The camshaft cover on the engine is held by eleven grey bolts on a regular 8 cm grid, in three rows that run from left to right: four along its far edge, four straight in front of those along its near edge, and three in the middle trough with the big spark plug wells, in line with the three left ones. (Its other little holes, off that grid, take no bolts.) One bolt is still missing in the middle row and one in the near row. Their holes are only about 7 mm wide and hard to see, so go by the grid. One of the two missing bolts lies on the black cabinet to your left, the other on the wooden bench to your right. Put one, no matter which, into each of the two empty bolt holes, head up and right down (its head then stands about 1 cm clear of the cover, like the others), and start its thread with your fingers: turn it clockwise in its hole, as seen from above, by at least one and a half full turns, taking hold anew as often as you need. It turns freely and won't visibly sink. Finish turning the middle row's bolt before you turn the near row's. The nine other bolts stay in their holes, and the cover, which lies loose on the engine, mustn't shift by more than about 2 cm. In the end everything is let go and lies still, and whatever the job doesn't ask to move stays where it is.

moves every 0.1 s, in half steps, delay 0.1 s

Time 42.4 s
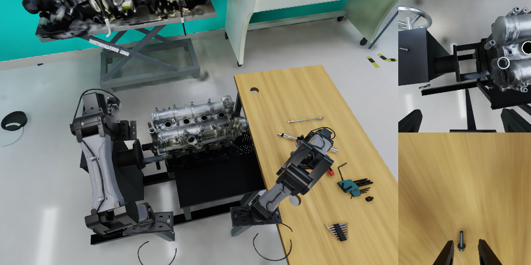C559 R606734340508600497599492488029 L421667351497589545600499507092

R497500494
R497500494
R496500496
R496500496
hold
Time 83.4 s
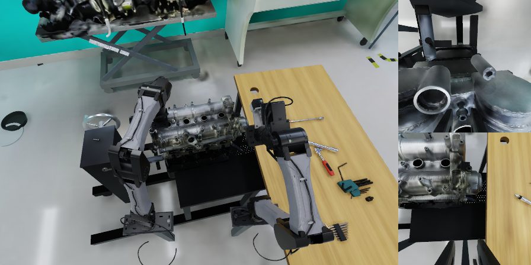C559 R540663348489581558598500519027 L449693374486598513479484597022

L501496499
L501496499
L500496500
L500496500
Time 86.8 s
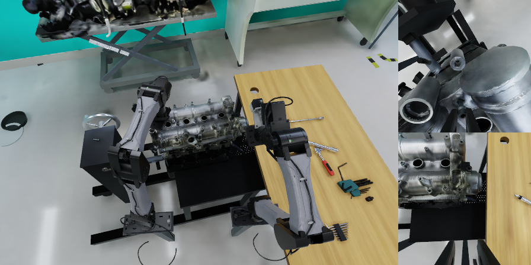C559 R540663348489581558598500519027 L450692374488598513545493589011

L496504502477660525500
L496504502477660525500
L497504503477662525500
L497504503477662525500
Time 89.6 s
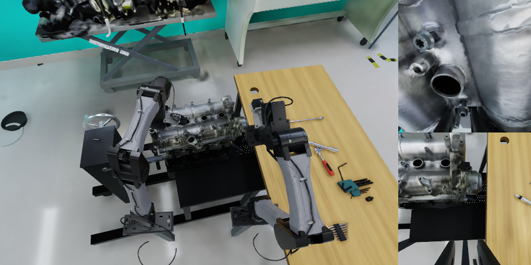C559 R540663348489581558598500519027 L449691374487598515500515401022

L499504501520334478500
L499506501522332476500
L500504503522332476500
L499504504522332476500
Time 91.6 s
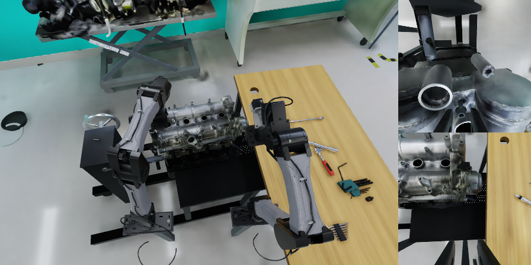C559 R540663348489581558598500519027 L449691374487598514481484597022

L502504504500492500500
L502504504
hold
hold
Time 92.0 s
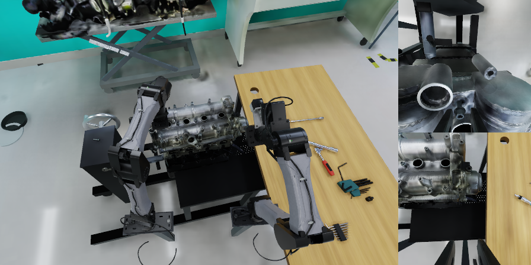C559 R540663348489581558598500519027 L449692374487598513476484596022

hold
hold
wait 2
L499500499500502500486
L499500499500502500486
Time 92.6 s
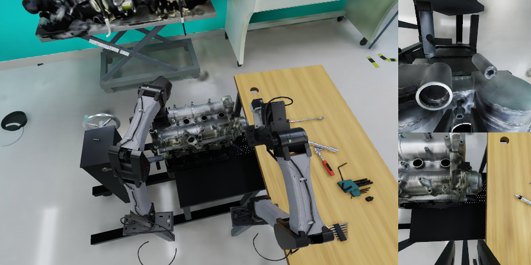C559 R540663348489581558598500519027 L449692374487598513475484596018

L499500499500502500493
hold
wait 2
L499502499497518503505
L499504499496532504500
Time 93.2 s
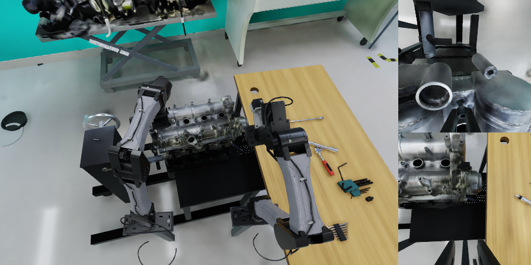C559 R540663348489581558598500519027 L449692374487598513476484596011

L499504499489574512500
L499504499485608516500
L497504497480634519500
L496504499480646522500
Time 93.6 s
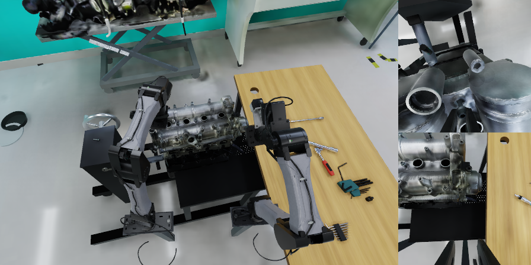C559 R540663348489581558598500519027 L450692374487598513511488599011

L497504500478654524500
L497504500477658522500
L497504500477660522500
L497504500477662522500
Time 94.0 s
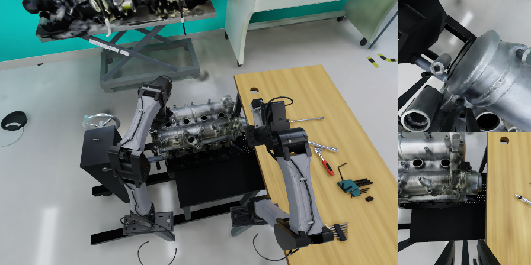C559 R540663348489581558598500519027 L450692374486598513574501567011

L499504501477662522500
L499504501477664522500
L497504503477664522500
L497506503477662522500
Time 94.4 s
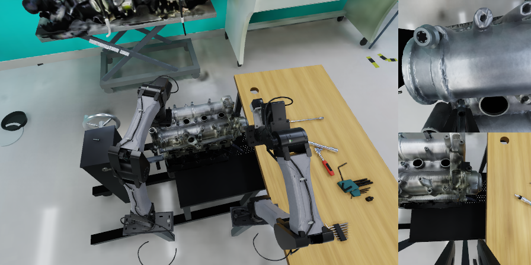C559 R540663348489581558598500519027 L449692373486598513599515496009

L499506501477660522500
L500506503477660522500
L500506503477662522500
L502508504475662521500
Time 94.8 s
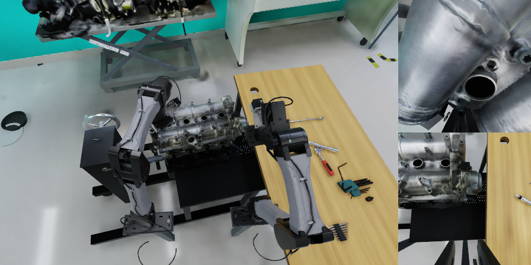C559 R540663348489581558598500519027 L449692373485598514566520428009

L502508504475662521500
L500508503475662521500
L500508503475662521500
L501508501474660522500
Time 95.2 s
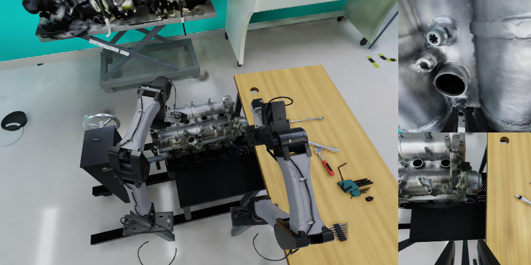C559 R540663348489581558598500519027 L448691374485598514494514401009

L501508501482616516500
L501508501488572510500
L501508499493538505500
L501508499496520502500
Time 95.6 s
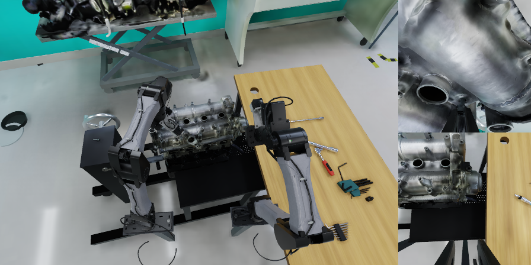C559 R540663348489581558598500519027 L448691374486598515443504418009

L501508499497510500500
L501508499
L500508500
L500508500
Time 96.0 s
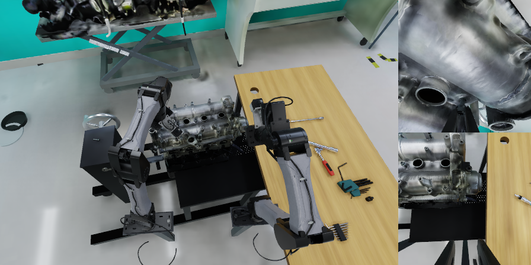C559 R540663348489581558598500519027 L448691374486598515438503422009

L500508500
L500508500499498499514
L500508500499498499513
L500508497497498500508
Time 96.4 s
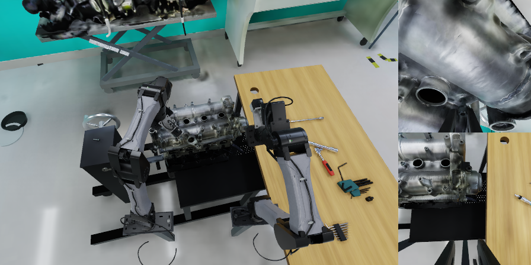C559 R540663348489581558598500519027 L448692374486598515437502422018

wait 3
L501492501503496497500
L501486501506494497500
L501466501514482491500
L501448501522468482500
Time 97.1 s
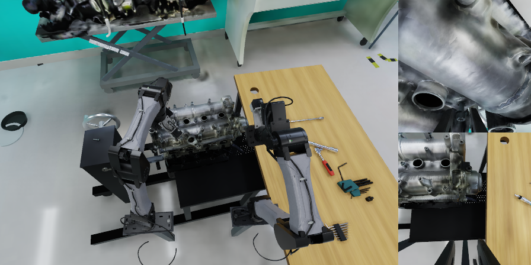C559 R540663348489581558598500519027 L448692374485598514437502422022

L503424503532440467500
L506402503542416454500
L495392506546394444505
L486396509542380439505
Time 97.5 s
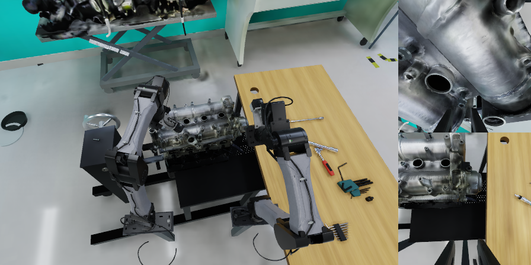C559 R540663348489581558598500519027 L448687373491598520461515409023

L457422512534370439500
L433446512526366442500
L401468513520360448500
L387482514518358454500
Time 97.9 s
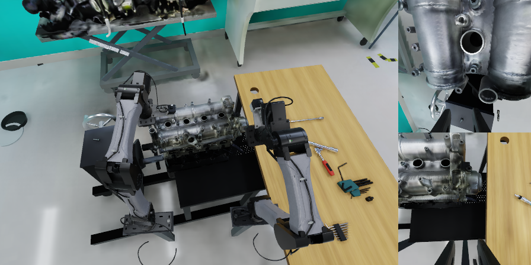C559 R540663348489581558598500519027 L439679373497596528526528407026

L379494511516358455500
L377504513515358457500
L376520514514360458500
L376536520511360458500
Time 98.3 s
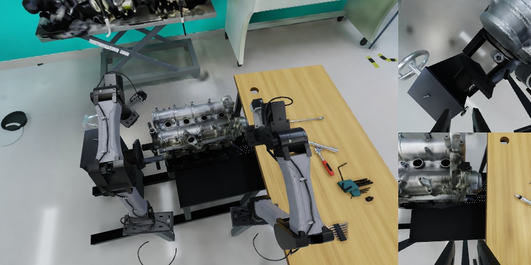C559 R540663348489581558598500519027 L418680373493596528584521450026

L377556525508360459500
L375566527507360460500
L375564527510360463500
L373558530513360468500
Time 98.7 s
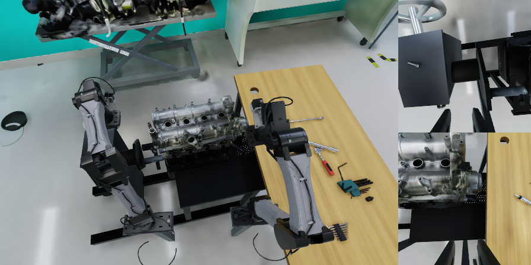C559 R540663348489581558598500519027 L397692373493598518599504517026

L371552531517362472500
L368552532519362476500
L375554530519370479500
L381556530518378481500
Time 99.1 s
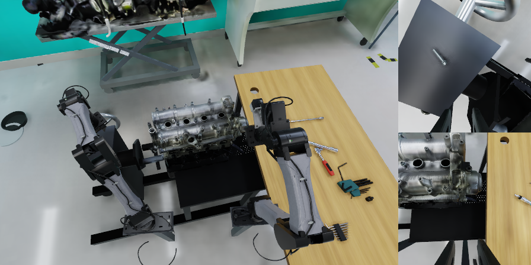C559 R540663348489581558598500519027 L377704374494599513566494575026

L408550527513406485500
L432544524512428490500
L461530522510456492500
L477516519510472495500
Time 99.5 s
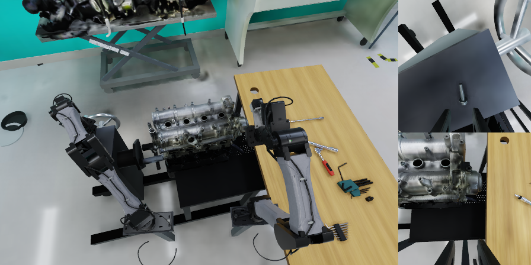C559 R540663348489581558598500519027 L364715375496599511526490596026

L481502521510484498500
L481496518510488501500
L482492516510492501500
L484494512509492502500
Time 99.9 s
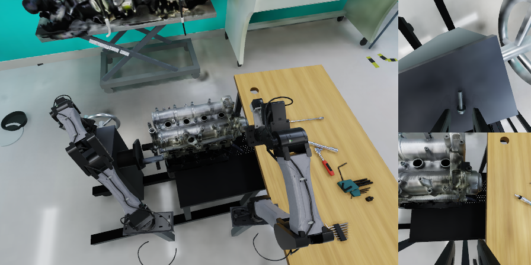C559 R540663348489581558598500519027 L364717376497599511520490598026

L484494512509494502500
L484494512509494502500
L485494511507496501500
L489494509506496500500
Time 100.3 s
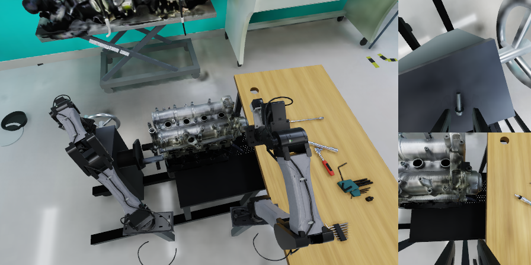C559 R540663348489581558598500519027 L363717376496599513518488598026

L495498506
hold
L503504500
L501504499
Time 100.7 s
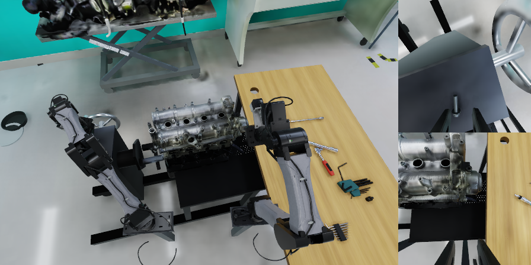C559 R540663348489581558598500519027 L361716378496599515516486598026

L501504499
L501504499
hold
hold
hold
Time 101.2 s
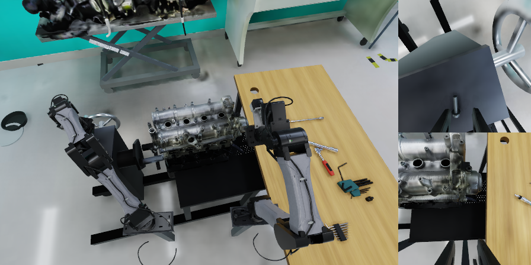C559 R540663348489581558598500519027 L361716378496599515516486598026

L503512494496502499500
L504524490493502496500
L504534490491502495500
L504542490490502493500
L504538490490500493500
L504532490491500495500
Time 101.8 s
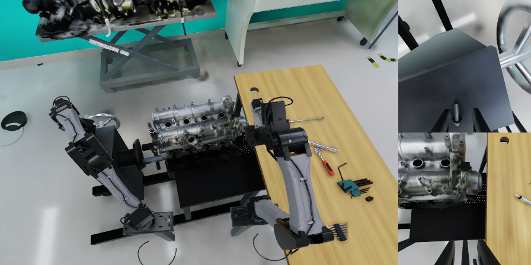C559 R540663348489581558598500519027 L362720377498599513516488598026

L504522490493500496500
L502516491
L502514491
L502514491
L504514490
L504514490
L504514490
L504514490
L504514490
L504514490
L501500496499500499500
L499488501501500501500
L494486497
L490486493503498503500
L491488495
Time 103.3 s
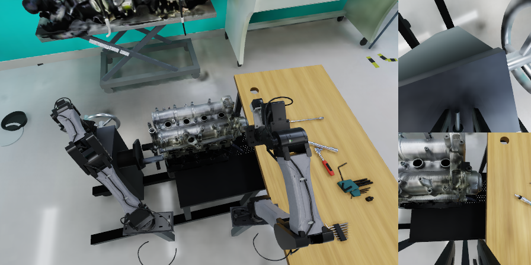C559 R540663348489581558598500519027 L361722377499599511516489598026

L494492495
L498496496500500500500
L501500496
L503502494
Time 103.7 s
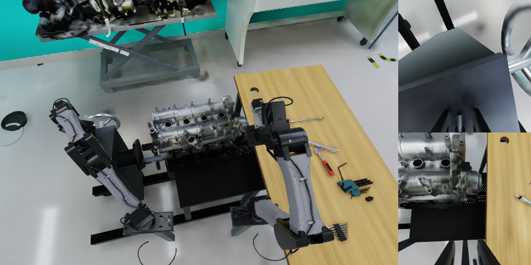C559 R540663348489581558598500519027 L360722377499599512515489598026

L504506496497500497500
L504506496
L503506494
L501504496
L501504496
L503504497
L503504497
L501504496
L503504497
L503504497
L503504497
L503504497
L503504497
L503504497
L501504499
L503504497
L503504497
L500502497
L501504499
L501502499
L501502499
L501502499
L503502497
L501502499
L500496500501500501500
L499488501
L501486499
L504486496
L504488496
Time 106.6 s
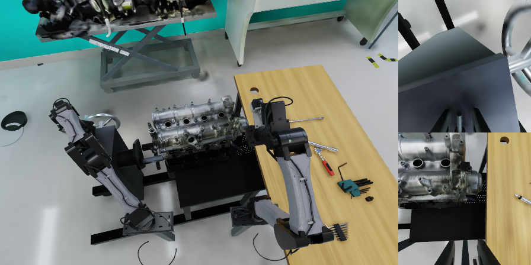C559 R540663348489581558598500519027 L360722377499599511515489598026

L504490496
L504494496
L504498496500500500500
L505502494
L505504494499500499500
L505504494
L505504494
L505504494
L505504494
L505504494
L505504494
L505504494
L505504494
L503496497500500500500
L499488501501500501500
L501486499
L506486497
L506488497
L504490496
L505494494500500500500
L505498494
L505500494
L505504494499500499500
L505504494
L505504494
L505504494
L505504494
L507504495
L505504494
L505504494
L505504494
L503496497500500500500
L500488500501500501500
L503486497
L507486495
L507488495
L507490495
L507494495500500500500
L508498494
L508500494499500499500
L508504494
L508504494
L508504494
L508504494
L508504494
L508504494
L508504494
L508504494
L508504494
L503496497500500500500
L500488500501500501500
L504486498
L507486495
L507488495
L507490495
L507494495500500500500
L508498494
L508500494499500499500
L508504494
L508504494
L508504494
L508504494
L508504494
L508504494
L508504494
L508504494
L508504494
L504496498500500500500
L499488501503500503500
L504486498
L508486494501500501500
L508488494
L508490494500500500500
L508494494
L508498494499500499500
L508500494
L508504494
L508504494
L508504494
L508504494
L508504494
L508504494
L508504494
L508504494
L508504494
L504496498
L500488500501500501500
L504486498
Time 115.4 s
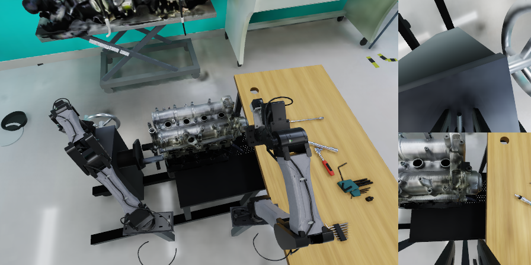C559 R540663348489581558598500519027 L360722377499599512515489598026

L508486494
L508488494
L508490494
L508494494500500500500
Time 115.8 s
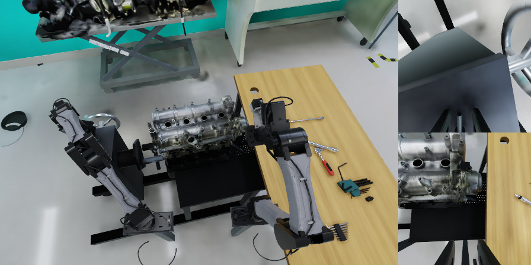C559 R540663348489581558598500519027 L360722377499599512515489598026

L508498494499500499500
L508500494
L508504494497500497500
L508504494
L508504494
L508504494
L508504494
L508504494
L508504494
L508504494
L508504494
L504496498500500500500
L500488500501500501500
L504486498
L508486494
L508488494
L508490494500502500500
L508494494
L508498494499500499500
L510502492
L510504492
L510504492
L510504492
L510504492
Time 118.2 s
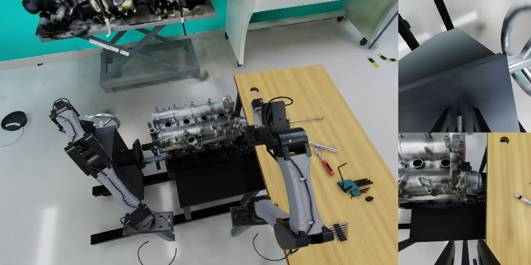C559 R540663348489581558598500519027 L360722377499599512515488598026

L510504492
L510504492
L510504492
L510504492
L510504492
L506496497500500500500
L500488500503500503500
L504486498501500501500
L510486495
L510488495
L510490495500502500500
L511494494
L511498494499502499500
L511500494
L511504494
L511504494
L511504494
L511504494
L511504494
L511504494
L511504494
L511502494
L511504494
L508502494
L507502495
L507502495499500499473
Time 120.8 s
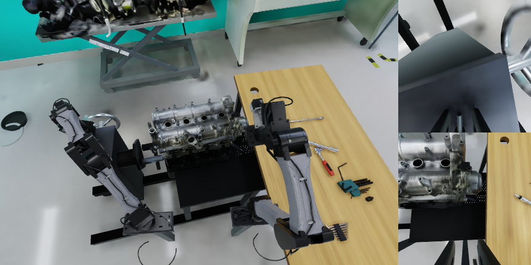C559 R540663348489581558598500519027 L360722377498599512515488598026

L507502495499500499473
L506500500500500500490
L506498500
L506498500
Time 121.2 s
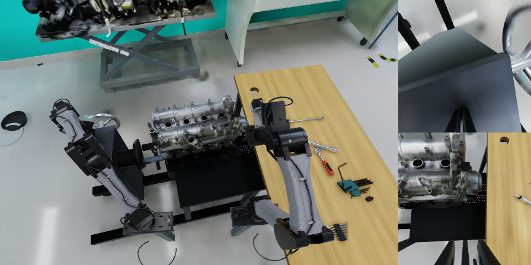C559 R540663348489581558598500519027 L360723376499599512515489598005

L506498500
L506492500
L506484500501502501496
L506470500504502504496
L506454500507500507496
L506448500509500508496
L506440500510500509496
L501440501510502509496
L500440506510502509496
L499440507510500509496
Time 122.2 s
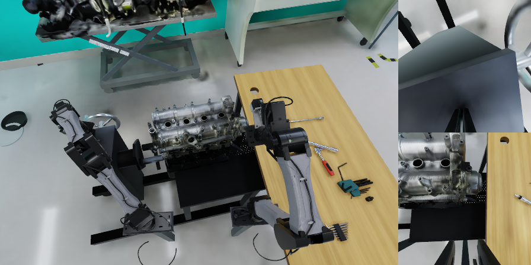C559 R540663348489581558598500519027 L361723376500599511515489598005

L499440507510500509496
L497440506510500509496
L499440507510502509496
L498442509512502511496
L495446509512500511496
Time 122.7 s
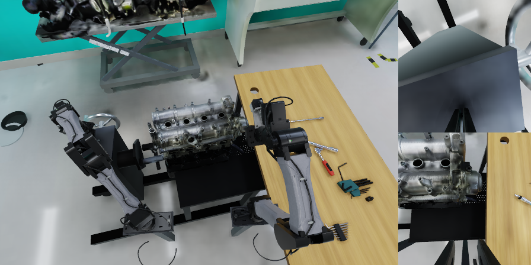C559 R540663348489581558598500519027 L362721375499599511515489598005

L493464507509500508496
L493488507504500504496
L495506506
L497512503
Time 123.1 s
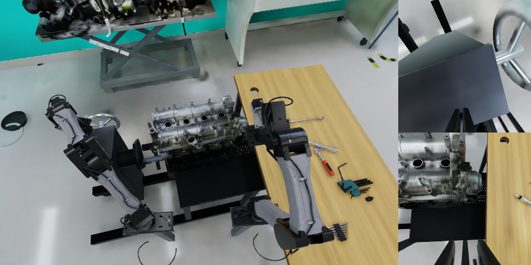C559 R540663348489581558598500519027 L361714376495599516515485598005

L497514503
L497514503
L497512503
L499512501
L499512501
L499512501
L500512500
L500512500
L500508500
L500504500
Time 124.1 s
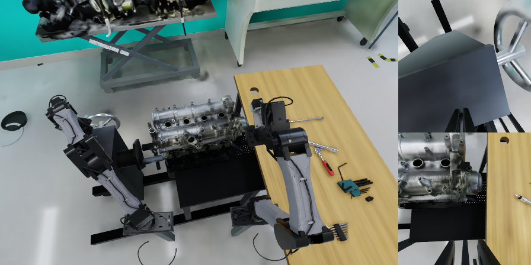C559 R540663348489581558598500519027 L361715376496599516515485598005

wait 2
L518492501503498497496
L537480498505496494496
L579456496511492488496
L620420499520488483496
L653376504532488483496
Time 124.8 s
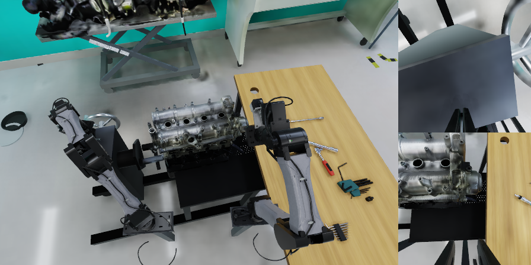C559 R540663348489581558598500519027 L367718374501599513512487598005

L665354509540486483496
R500498500 L669360505540486477496
R499498499 L670378501538488470496
R483488504506492503500 L671390499537492466496
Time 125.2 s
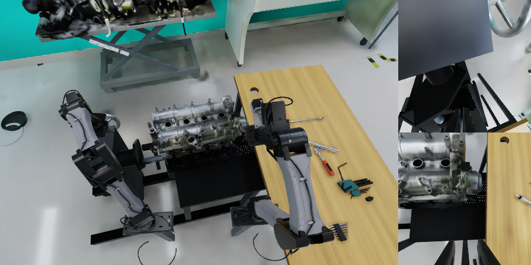C559 R540663348489581558598500519027 L391699374508595529506471595005

R471478508512486505500 L674392496535494464496
R440454518523472510500 L674386496535498462496
R412430528535460515500 L675382495535502459496
R386406536542450522500 L672384492530508455496
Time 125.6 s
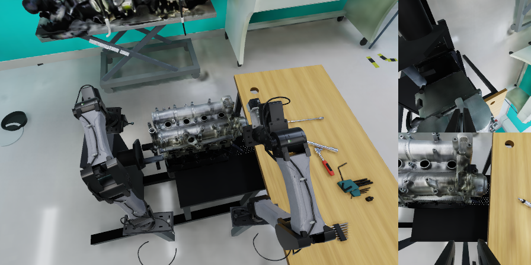C559 R536661348484579559597500525027 L417684374522588542501456590005

R373392544545446525500 L674388491528512452496
R366388549544446526500 L674388488522516449496
R362386547544446526500 L675382486522520449496
R366392546542450525500 L673370485517524448496
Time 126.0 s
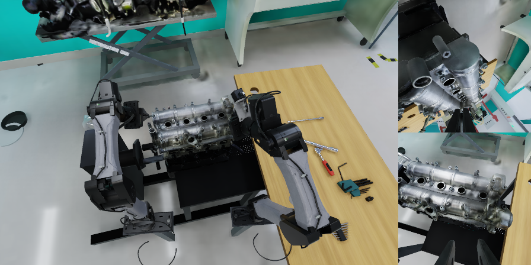C559 R518649353461565565587503549027 L444671374543577547498449586005

R370392541542452525500 L672360484519526447496
R390412540536462522500 L665362483513528447496
R404432540531470520500 L656378483505530450496
R431454531522480515500 L623406487500526459496
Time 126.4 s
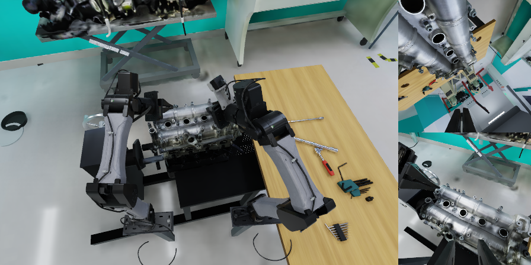C559 R500639360442552562574503567027 L470654372565562543498444583005

R449462526519486512500 L594430491498520466496
R467464516516492509500 L553454489499512477496
R478464510515494508500 L532462489502508483496
R483468504513494506500 L518464489506506487496
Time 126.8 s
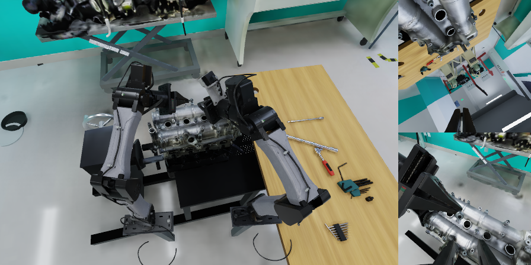C559 R494638363438548562571503570027 L483647372576554535498448585005

R486470506512494505500 L514468491508506491496
R487472505512496505500 L512470492508506491496
R487472505512496505500 L512470492510504492496
R489476503509496505500 L511476494508504494496
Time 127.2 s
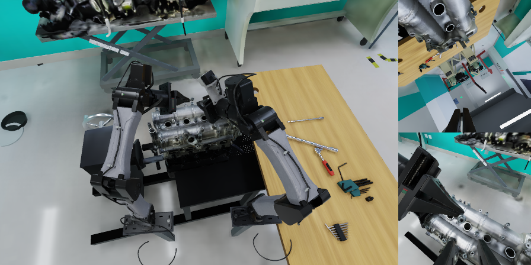C559 R493637364437546562571502571027 L483646372578553535497448585005

R493484502507496504500 L508482494507504495496
R496492502 L504486493
L501490493
L498492493
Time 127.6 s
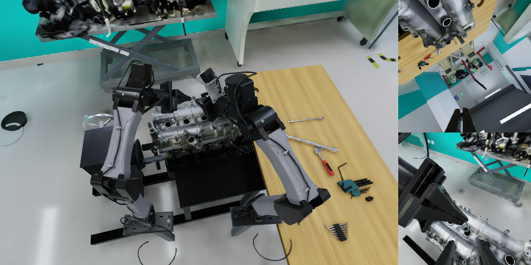C559 R492634364435542563570500572027 L485644372579550534497446584005

R501506499 L498492493
R503506500 L498494493
R503506500 L498496493
R503506500 L498498496
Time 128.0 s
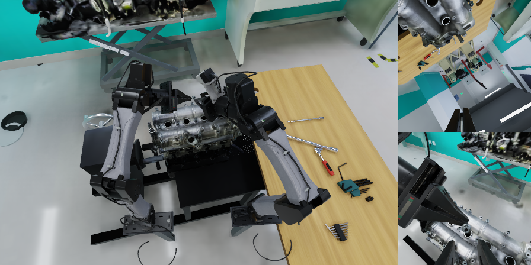C559 R492634364434542562569500572027 L485643372580549535497445584005

R500506500
R501506499 L499506501
R500506500 L500506503
R501506501 L500506503
R500506500 L500506503
R501506499 L500506503
R501504499 L499506501
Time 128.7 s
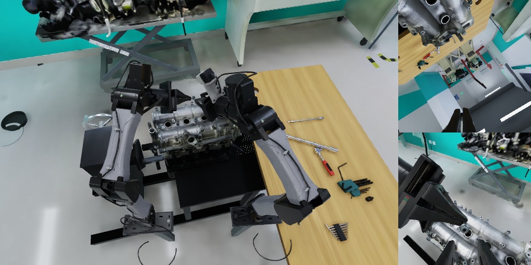C559 R492634364434542562569500572027 L485642371580549535497445583005

L499506501
L500506503
L499506501
R496502502 L499506501
R492504506 L499506501
R485508513501502499500 L499506501
R480510519 L499506501
R474514525 L499506501
